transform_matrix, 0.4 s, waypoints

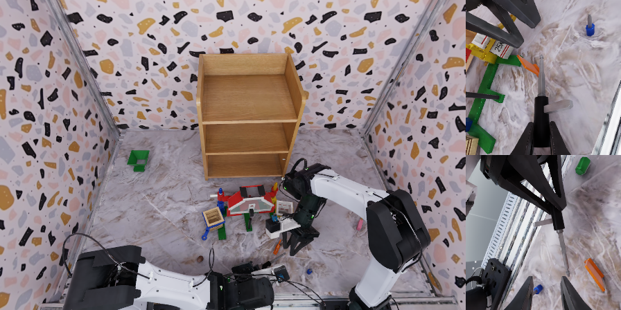R 159 -118 108, -56 32 -77, 82 38 -44, 28. L 110 -30 75, 59 -50 -63, -81 -38 -45, 15. Camera -127 69 883, 64 -3 -77, -2 -100 2
right matrix: -0.151 0.818 -0.555 0.159 0.871 0.376 0.317 -0.118 0.467 -0.436 -0.769 0.108; gripper: 0.028
left matrix: 0.016 -0.805 0.593 0.110 -0.778 -0.383 -0.499 -0.030 0.628 -0.453 -0.632 0.075; gripper: 0.015

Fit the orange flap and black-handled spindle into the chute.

right matrix: 0.214 0.844 -0.492 0.130 0.976 -0.205 0.072 -0.145 -0.040 -0.496 -0.867 0.121; gripper: 0.029
left matrix: 0.044 -0.963 0.268 0.066 -0.953 -0.121 -0.279 0.032 0.301 -0.243 -0.922 0.089; gripper: 0.000
